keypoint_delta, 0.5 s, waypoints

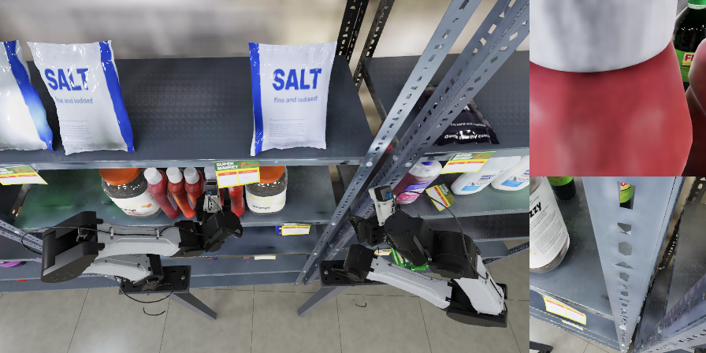R 280 696 308, -33 57 76, 92 2 39, 80. L -140 777 409, -4 26 97, 100 4 3, 52. Camera 1302, 1 86 52, 100 -2 0

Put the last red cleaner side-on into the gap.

R500500500505500502496500498 L482493434528503488538512505
